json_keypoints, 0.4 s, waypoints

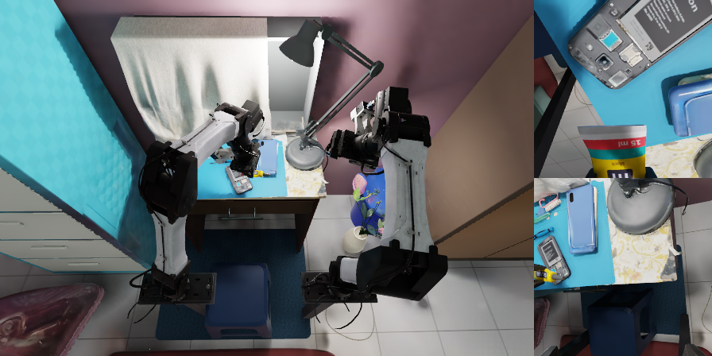R 279 -215 270, 43 29 -86, -8 -93 -36, 74. L 333 23 104, -4 -19 -98, 95 -30 2, 27. Camera -151 -13 856, 52 -1 -85, -1 -100 1
{"right": {"points": [227.3, -249.5, 372.3, 282.3, -170.7, 286.4, 275.2, -258.4, 252.9]}, "left": {"points": [338.0, 46.5, 221.9, 355.2, 16.1, 104.7, 310.2, 30.5, 103.9]}}

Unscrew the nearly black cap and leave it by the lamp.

{"right": {"points": [225.2, -230.8, 349.2, 285.3, -137.3, 287.5, 276.3, -203.1, 236.1]}, "left": {"points": [343.0, 96.9, 280.0, 354.8, 70.8, 163.1, 338.1, 81.4, 160.7]}}
